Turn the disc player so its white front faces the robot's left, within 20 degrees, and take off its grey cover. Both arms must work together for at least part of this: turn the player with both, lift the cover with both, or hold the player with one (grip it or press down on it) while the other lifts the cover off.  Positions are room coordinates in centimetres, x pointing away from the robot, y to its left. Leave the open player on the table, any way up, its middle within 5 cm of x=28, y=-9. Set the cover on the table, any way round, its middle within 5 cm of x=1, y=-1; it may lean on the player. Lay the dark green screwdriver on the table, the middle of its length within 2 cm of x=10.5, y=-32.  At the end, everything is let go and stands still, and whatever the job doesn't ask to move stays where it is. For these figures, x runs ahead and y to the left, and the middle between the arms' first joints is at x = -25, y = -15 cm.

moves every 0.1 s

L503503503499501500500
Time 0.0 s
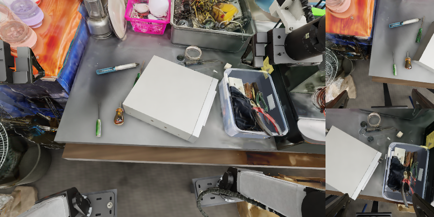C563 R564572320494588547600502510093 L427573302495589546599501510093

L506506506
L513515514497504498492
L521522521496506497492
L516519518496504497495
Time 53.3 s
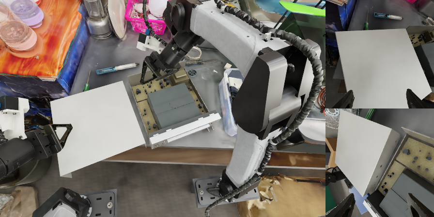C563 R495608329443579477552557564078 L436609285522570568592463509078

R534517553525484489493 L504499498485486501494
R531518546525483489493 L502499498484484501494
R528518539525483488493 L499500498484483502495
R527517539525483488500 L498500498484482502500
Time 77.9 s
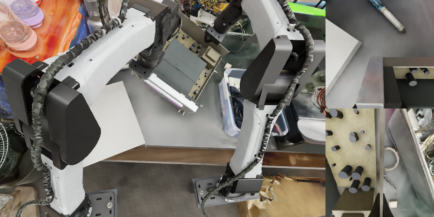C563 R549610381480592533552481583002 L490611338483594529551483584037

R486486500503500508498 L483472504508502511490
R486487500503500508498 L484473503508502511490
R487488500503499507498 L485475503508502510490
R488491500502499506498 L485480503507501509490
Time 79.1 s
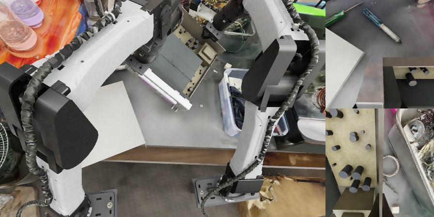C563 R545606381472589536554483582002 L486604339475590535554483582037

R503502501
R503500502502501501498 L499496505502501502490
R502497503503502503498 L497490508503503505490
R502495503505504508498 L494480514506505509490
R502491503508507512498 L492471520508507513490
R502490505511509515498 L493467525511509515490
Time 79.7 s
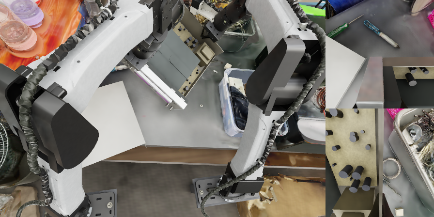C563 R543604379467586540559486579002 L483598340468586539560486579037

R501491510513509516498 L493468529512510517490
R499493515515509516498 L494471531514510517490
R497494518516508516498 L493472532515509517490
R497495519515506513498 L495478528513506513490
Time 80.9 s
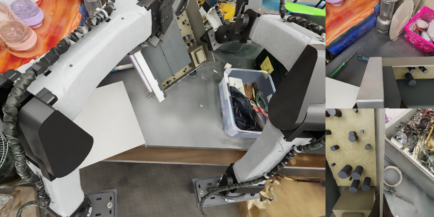C563 R543606379458568560578493562002 L479588351457566562578494562037

R490474522519500509498 L493471515515501506490
R489474522520500509498 L493471514515501506490
R490475521519500508498 L494472513514500505490
R491474520518499507498 L495473511512500504490
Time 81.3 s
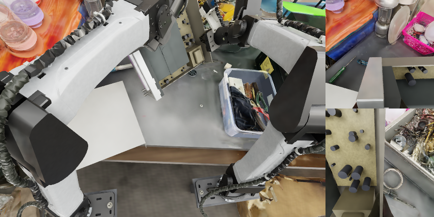C563 R542606379457565563579494561002 L478587352456562565580494560037

R492473520517499506498 L496473511511499503490
R493473520517499505498 L496474510511499502490
R493473519517498505498 L497475509511499502490
R493473519517498505498 L497475509511499502490
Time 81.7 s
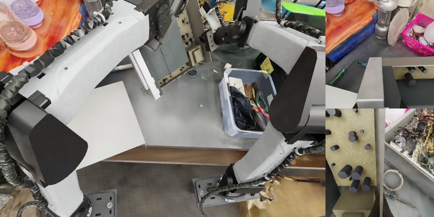C563 R542606380456563564580494560002 L478586352455560566580495559037

R494473519516498504498 L497477509510499501490
R495474518515498503498 L497480507509498500490
R496477517514498502498 L499484506508498499490
R497481515513498501498 L500488505507498498490
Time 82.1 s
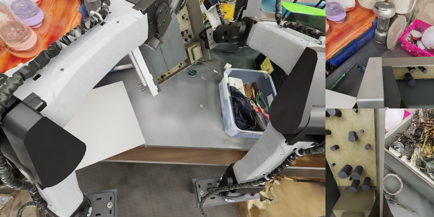C563 R541604381455560566580495560002 L477583353454557568581495559037

R498483514512498500498 L500491504506498498490
R498485512511498500498 L500493503505498497490
R499486511510498499498 L500495503504498496490
R499488510509498499498 L501497502503499496490
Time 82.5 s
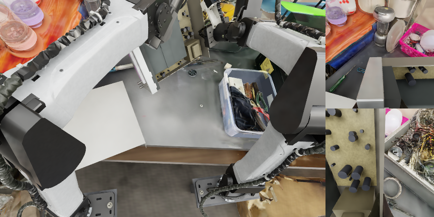C563 R540602383454556569580493559002 L477581354453554570581494559037

R500490508507498498498 L501498502502499497490
R500492506506498498498 L501499501501499497490
R500495504505498498498
R500496503504498498498
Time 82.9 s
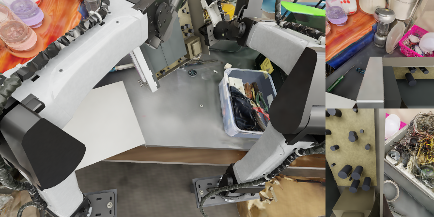C563 R540600384454553571580491559002 L477580354453553570580491560037

R500498502503499499498
hold
hold
hold
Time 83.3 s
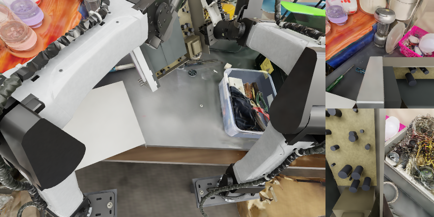C563 R540600385454552571580490559002 L477580354453553570579490560037

hold
R499500501502500500498 L500499502500502501490
R498500501503501501498 L499497503502503503490
R495500502506502504498 L496495505505505506490
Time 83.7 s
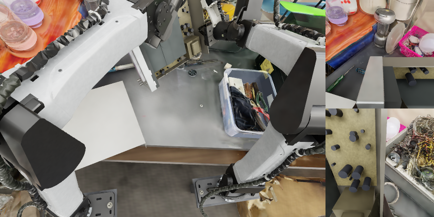C563 R540600384453551572580490559002 L477580355453553571580491560037

R492498504509504506498 L494492507509506508490
R487497506512505509498 L491487507512506511490
R482493509515506511498 L488481508515507513490
R480491510517508512498 L486478509517507514490
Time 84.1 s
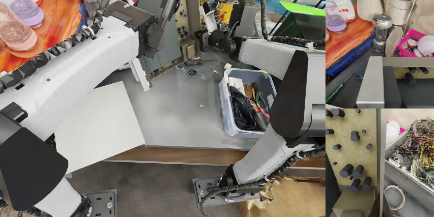C563 R536604383451542576582493557003 L473582355453544577583493555037

R481489511518509513498 L487476510518508515490
R482490511519512513498 L488477511519509514490
R483491511520513513498 L488478512519510514490
R481495510520513512498 L486482510519510513490
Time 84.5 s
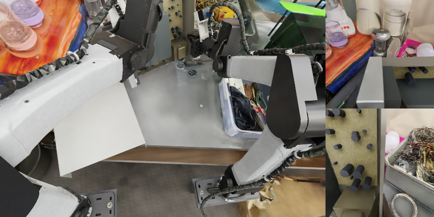C563 R531605382451529582585496552003 L469579355455530584587497549037

R479499508519514512498 L485486510518510513490
R479503504517514511498 L484491507516510512490
R480504500516514510498 L483493504515511510490
R481502496515513508498 L483493499513510509490
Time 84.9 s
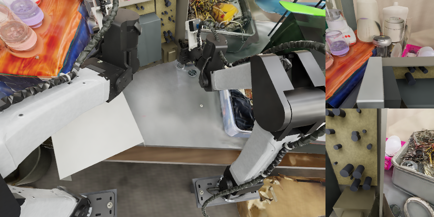C563 R522611380455517588589499546003 L460582355458518589590501543037

R481499494514513507498 L484492496513509507490
R484499493513512507498 L486491495512509507490
R488498494512512506498 L490491496511508506490
R494497497511511506498 L495490499510508506490
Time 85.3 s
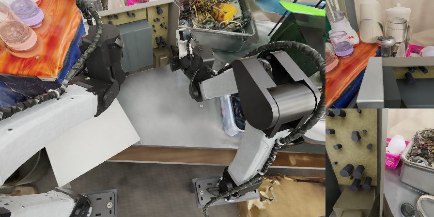C563 R515614376457513589590500544003 L454584351459514590591501541037

R497497498510511505498 L498490500509508505490
R498497499510510505498 L500490500509507505490
R499497499510510505498 L500490500509507505490
R500496501510510505498 L502488502509507505490
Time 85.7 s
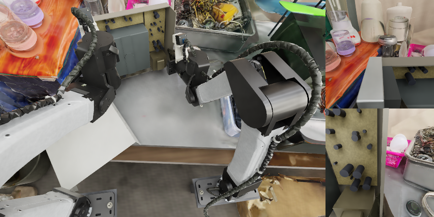C563 R512617374457513590590500543003 L451587349460513591592502540037

R501495501510510505497 L503488502509507505490
R502495501510510505498 L503488502509507505490
R502495500510510505497 L503488501509507505490
R502494501509510505498 L503487502508507505490
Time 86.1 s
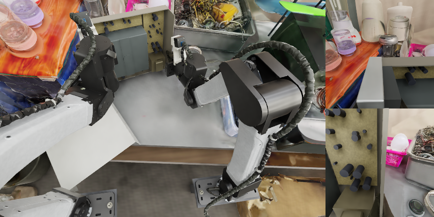C563 R511618373458512590590500543003 L450588348460512591592503540037

R502495501509510505497 L503487502508507505490
R502495501508510505497 L504488503508507505490
R504496501508510505498 L505488503508507505490
R505496502508510505498 L506488504507507505490
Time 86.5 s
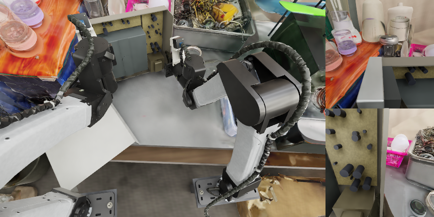C563 R510618373458510590591500542003 L449588348460512591592502540037

R505495502508509505498 L506487504507507505490
R505495502507509505498 L506487504507507505490
R505495502507509504498 L506487504507507504490
R505495502507509504498 L506487504507507504490
R505495502507509504498 L506487504507507504490
R505495502507509504498 L506487504507507505490
R506495502508510505498 L507487504508507505490
R507494502508510505498 L508486504509508505490
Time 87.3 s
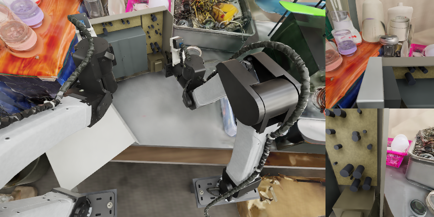C563 R510618373458510590591500542003 L449588348460512591592503540037

R508494502509511505498 L508487505510508505490
R509494502510512506498 L509486505511509506490
R510494502511512506498 L509486506512509506490
R510495502511513506498 L509487506512510506490
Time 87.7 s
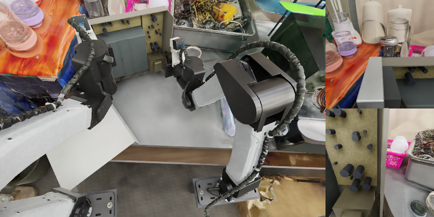C563 R510618373459507591591500541003 L449588347461509592592502539037

R511496502511513506498 L509488507512510506490
R512498502511513506498 L509490508512511506490
R513498502511513506498 L509490508512511506490
R513497502511513506498 L510490508512511506490
